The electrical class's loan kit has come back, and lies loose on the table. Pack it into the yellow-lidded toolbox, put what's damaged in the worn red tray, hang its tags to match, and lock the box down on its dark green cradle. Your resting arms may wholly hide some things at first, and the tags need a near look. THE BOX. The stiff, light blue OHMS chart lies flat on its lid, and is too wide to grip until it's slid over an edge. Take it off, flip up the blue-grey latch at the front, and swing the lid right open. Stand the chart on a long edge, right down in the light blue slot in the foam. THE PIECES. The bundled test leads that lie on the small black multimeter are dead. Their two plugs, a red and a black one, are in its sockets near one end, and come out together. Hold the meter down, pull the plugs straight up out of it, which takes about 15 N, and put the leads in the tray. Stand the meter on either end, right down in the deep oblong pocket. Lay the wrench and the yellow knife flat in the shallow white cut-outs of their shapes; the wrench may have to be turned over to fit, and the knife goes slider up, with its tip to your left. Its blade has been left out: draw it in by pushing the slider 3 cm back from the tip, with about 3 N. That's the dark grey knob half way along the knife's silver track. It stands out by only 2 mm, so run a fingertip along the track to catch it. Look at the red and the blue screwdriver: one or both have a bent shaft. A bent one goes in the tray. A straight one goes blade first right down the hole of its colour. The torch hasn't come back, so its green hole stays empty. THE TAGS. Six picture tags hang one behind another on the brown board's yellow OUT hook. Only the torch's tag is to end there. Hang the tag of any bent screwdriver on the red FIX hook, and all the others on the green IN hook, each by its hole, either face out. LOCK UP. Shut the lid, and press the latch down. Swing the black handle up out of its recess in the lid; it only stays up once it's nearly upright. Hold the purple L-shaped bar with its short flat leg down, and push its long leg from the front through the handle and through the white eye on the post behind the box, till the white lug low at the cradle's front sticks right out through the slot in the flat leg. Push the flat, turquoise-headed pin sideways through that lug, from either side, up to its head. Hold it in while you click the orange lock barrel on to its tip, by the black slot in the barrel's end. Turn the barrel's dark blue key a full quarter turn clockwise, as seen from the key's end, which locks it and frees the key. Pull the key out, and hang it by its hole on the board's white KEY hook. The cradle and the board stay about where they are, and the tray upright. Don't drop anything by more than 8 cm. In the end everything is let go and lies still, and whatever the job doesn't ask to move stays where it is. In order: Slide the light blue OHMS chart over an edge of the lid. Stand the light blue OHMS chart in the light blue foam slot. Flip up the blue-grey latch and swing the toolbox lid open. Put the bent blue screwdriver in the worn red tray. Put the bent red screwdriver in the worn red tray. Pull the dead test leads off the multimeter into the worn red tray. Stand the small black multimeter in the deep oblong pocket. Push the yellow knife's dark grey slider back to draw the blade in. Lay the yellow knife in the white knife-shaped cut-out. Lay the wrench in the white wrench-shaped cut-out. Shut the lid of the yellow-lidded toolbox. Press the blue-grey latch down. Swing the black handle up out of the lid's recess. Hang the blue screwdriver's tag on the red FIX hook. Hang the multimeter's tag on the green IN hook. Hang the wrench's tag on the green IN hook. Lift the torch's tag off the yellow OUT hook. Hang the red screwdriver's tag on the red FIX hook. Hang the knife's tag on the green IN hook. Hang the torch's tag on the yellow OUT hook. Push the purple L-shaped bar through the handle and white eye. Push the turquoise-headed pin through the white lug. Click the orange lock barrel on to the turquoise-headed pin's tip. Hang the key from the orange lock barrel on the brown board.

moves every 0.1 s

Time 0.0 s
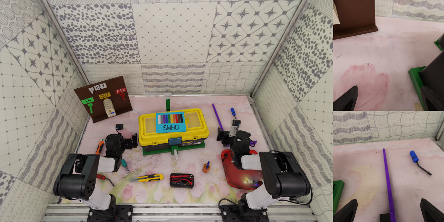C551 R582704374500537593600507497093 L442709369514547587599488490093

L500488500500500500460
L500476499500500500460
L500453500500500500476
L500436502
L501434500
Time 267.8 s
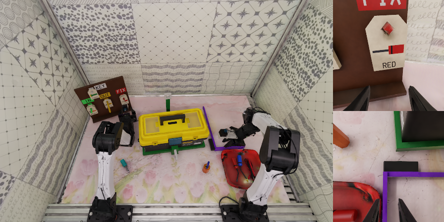C551 R576711353445583494492502600028 L432709416476508597597508524057

L512418464508503517526
L508423478511502513527
L507427478508502516515
L506443476503502520500
L508446470499504524500
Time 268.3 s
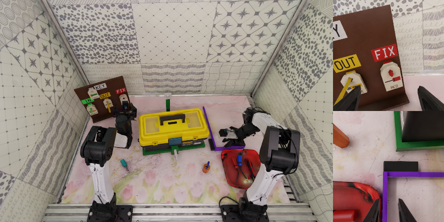C551 R576711353445583494492502600028 L434684407479497598594526522083

L506447474499505526500
L503456479499505527500
L498478486497505528500
L494495490495505529500
L486508496495505529500
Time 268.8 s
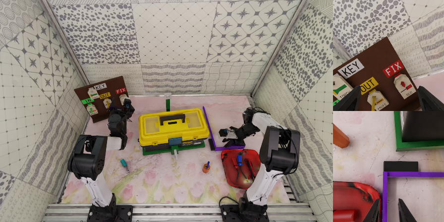C551 R576711353445583494492502600028 L433672401487493599582556515083

L484512499497506528500
L484513502499507528500
L485520503499508528500
L486522504499508528500
L486517504500509528500
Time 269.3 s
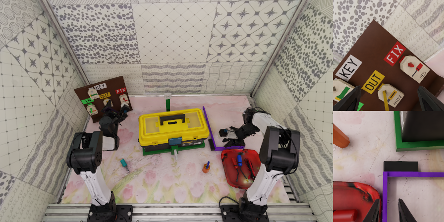C551 R576711353445583494492502600028 L423682403495497600559580506083

L486512505502509528500
L486509507503509529500
L486508508504509529500
L487509507503508528500
L493503504503507521500
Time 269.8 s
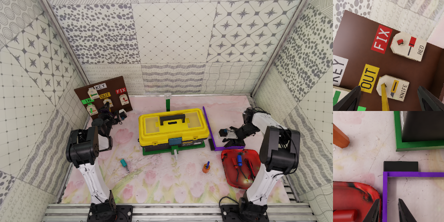C551 R576711353445583494492502600028 L414690406504499600530595499083

L495502504503506518500
L496501504503506516500
L493504504502505515500
L492505503502504513500
L494504502501503511500
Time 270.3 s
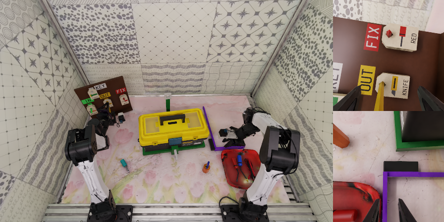C551 R576711353445583494492502600028 L411693407510500600512599499083

L495504503501503510500
L496504502501503509500
L494505502500502508500
L494507502499502507500
L496504502500501505500
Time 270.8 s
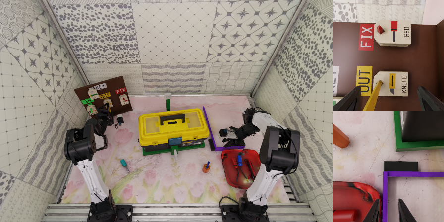C551 R576711353445583494492502600028 L408695408513500599500600500083

L498502501
hold
hold
hold
hold
L496501507
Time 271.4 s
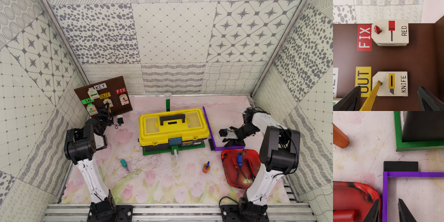C551 R576711353445583494492502600028 L408695408513500599498600500083

L492501513
L492501513
L493502511
L495502509
L495503510
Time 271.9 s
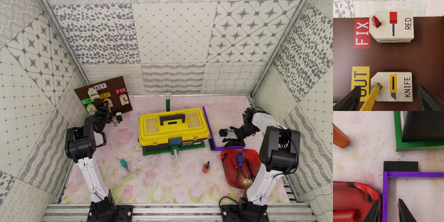C551 R576711353445583494492502600028 L406695413513499599497600501083

L495503508
L495503507
L496503507
L496502509
L496502508
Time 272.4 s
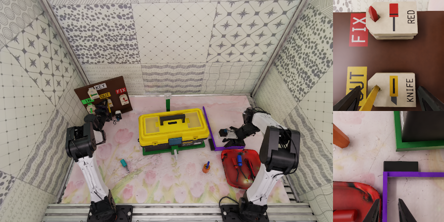C551 R576711353445583494492502600028 L404695416513499599497600501083

L497503505
L498503502
L499503501
L499502501
hold
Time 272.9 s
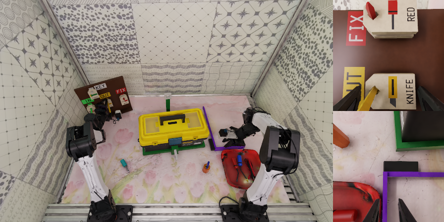C551 R576711353445583494492502600028 L404695417513500599498600500083

hold
L499501500499499498460
L500500500499500498460
L500500500499500499460
L500500500500500499460
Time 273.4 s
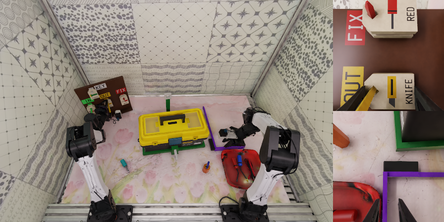C551 R576711353445583494492502600028 L404695417513501599499600500068

L500500500500499499460
hold
hold
hold
hold
L505500489
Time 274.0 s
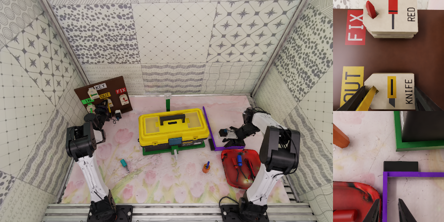C551 R576711353445583494492502600028 L404695417513500599499600500068

L510500478
L516500465
L518500459
L514500469
L514500469
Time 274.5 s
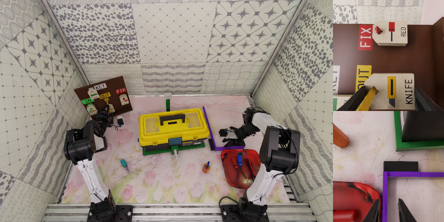C551 R576711353445583494492502600028 L409695406513500599500600500068

L515499466
L513499470
L513499468
L514499466
L512499470
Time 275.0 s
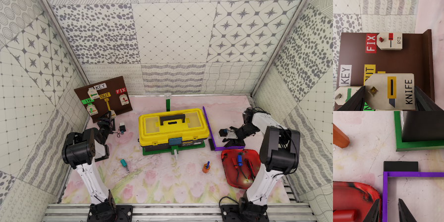C551 R576711353445583494492502600028 L414697393513502599500600498068

L499499473
L485488478503500501490
L471482482505501502490
L462479487506502503490
L462480492506503503490
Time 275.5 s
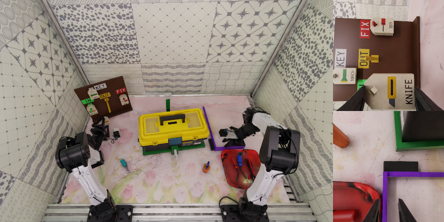C551 R576711353445583494492502600028 L403699386509505600502600495068

L478482497506505503490
L482487499504506502490
L484493501502506502490
L482496502501505501490
L481499501500504501490
